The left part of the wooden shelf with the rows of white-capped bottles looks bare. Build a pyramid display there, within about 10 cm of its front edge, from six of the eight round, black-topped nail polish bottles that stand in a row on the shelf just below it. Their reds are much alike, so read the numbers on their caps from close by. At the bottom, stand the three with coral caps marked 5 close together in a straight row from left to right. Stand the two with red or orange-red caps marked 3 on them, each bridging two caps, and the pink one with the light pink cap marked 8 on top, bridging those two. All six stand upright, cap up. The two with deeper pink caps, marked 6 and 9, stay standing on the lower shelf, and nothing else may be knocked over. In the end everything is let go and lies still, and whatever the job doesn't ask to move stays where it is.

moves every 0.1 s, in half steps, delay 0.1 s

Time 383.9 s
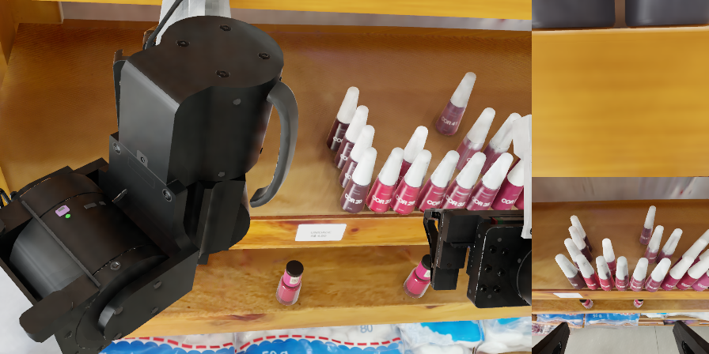C550 R558601328490552585599502511094 L492572348491508599600501509021

L502504500498500500519
L502502500500500500528
L502500500500502500517
L502498490500502500509
L504496480
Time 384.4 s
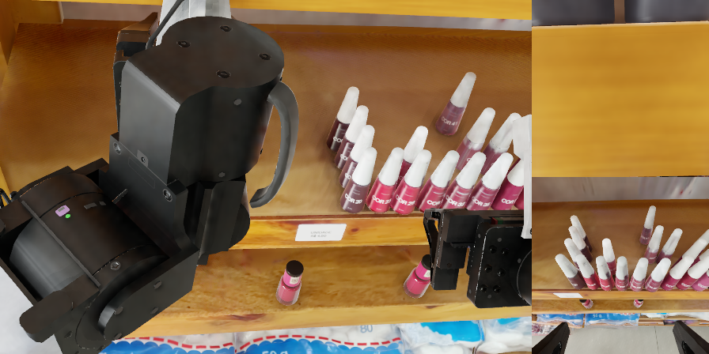C550 R558601328490552585599502511094 L492572348491508599600501509054

L503492460
L505486440
L501486418
L498490407500494498500
L492496425500492498500
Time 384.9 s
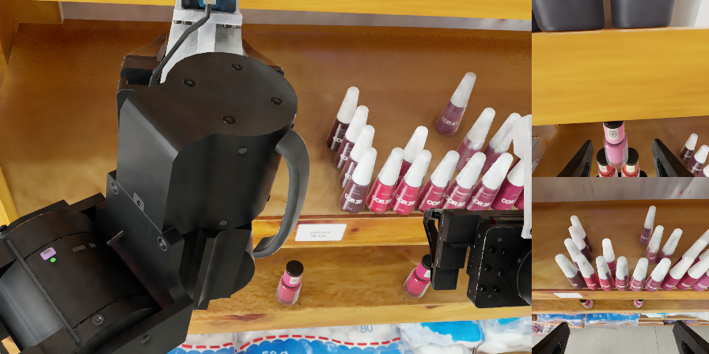C550 R558601328490552585599502511094 L495571338495508600600502505055

L489500446500490500500
L485506474500490500500
L486508489500490502500
L491504494500492500500
L491500494
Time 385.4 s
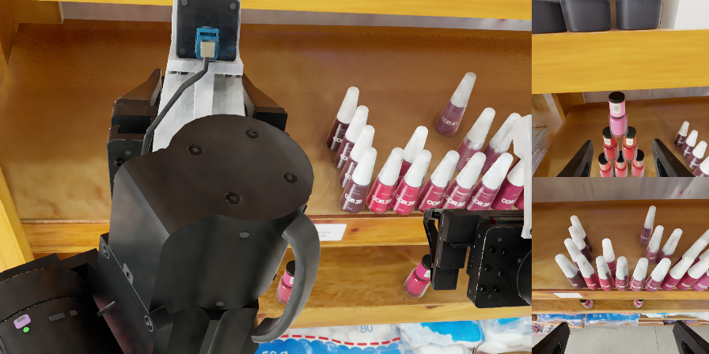C550 R558601328490552585599502511094 L494571330493508599600502507055

L493498494
L495498495
L497498495
L497498497
hold
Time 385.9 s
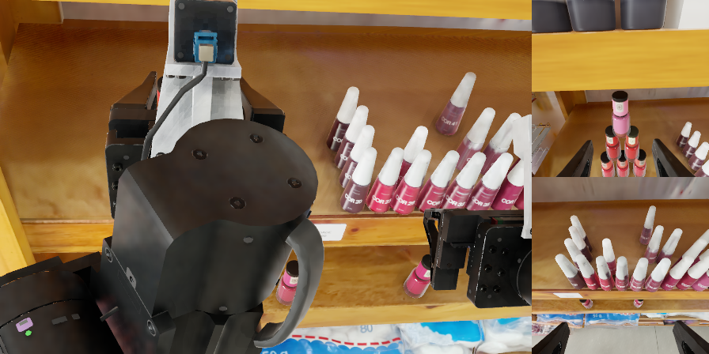C550 R558601328490552585599502511094 L494571330491508599600502509055

hold
hold
hold
hold
hold
